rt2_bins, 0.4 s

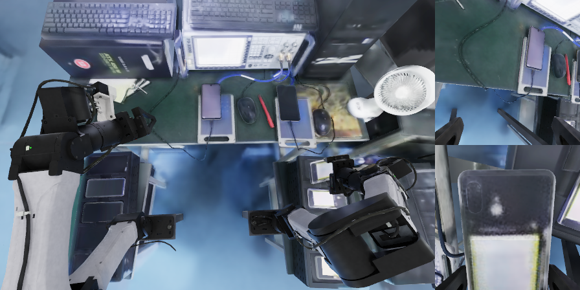R 166 -425 309, 38 -3 -92, -92 -11 -38, 80. L 277 190 504, 52 -33 -78, 11 -88 45, 92. Camera 58 -6 997, 30 -3 -95, -4 -100 2

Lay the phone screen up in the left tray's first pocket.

0 139 161 154 139 97 146 66 128 110 115 102 120 137 0
